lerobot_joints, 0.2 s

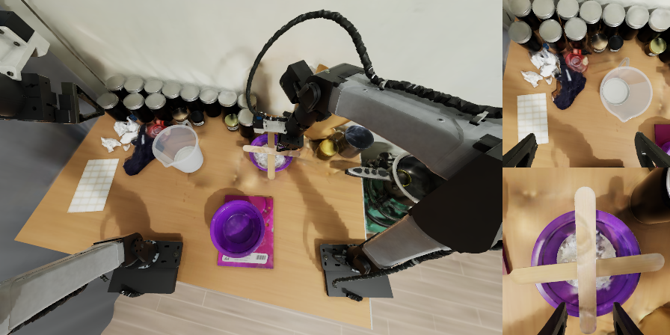R joints 29 108 90 -61 -12 -53, 333 -88 119, 5 26 -96, 99 -13 2, 45. L joints 12 75 96 -81 5 12, 277 351 325, 51 1 -86, -3 -100 -3, 93. Camera 57 -2 572, 38 1 -92, 2 -100 0
{"right_j1.pos": 28.5, "right_j2.pos": 108.5, "right_j3.pos": 89.6, "right_j4.pos": -60.7, "right_j5.pos": -11.7, "right_j6.pos": -53.1, "right_grip.pos": 49, "left_j1.pos": 11.8, "left_j2.pos": 74.9, "left_j3.pos": 96.0, "left_j4.pos": -81.0, "left_j5.pos": 5.3, "left_j6.pos": 12.3, "left_grip.pos": 100}

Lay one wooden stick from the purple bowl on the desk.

{"right_j1.pos": 28.3, "right_j2.pos": 108.4, "right_j3.pos": 88.9, "right_j4.pos": -60.6, "right_j5.pos": -12.1, "right_j6.pos": -53.6, "right_grip.pos": 48, "left_j1.pos": 11.8, "left_j2.pos": 74.9, "left_j3.pos": 96.0, "left_j4.pos": -81.0, "left_j5.pos": 5.3, "left_j6.pos": 12.3, "left_grip.pos": 100}
